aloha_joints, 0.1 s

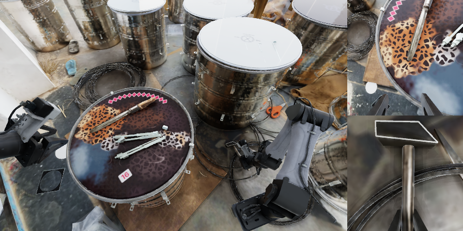R joints -47 165 45 46 -18 -48, 220 -379 25, 40 4 -92, 5 -100 -2, 15. L joints 32 95 97 -78 37 86, 336 323 544, 45 -42 -79, -81 -57 -17, 47. Camera 56 61 922, 54 -14 -83, -30 -95 -3
[0.557, 1.662, 1.685, -1.370, 0.646, 1.501, 0.51, -0.818, 2.886, 0.783, 0.796, -0.319, -0.838, 0.16]

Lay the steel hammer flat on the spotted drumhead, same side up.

[0.592, 1.580, 1.697, -1.238, 0.640, 1.437, 0.50, -0.824, 2.890, 0.797, 0.800, -0.336, -0.859, 0.00]
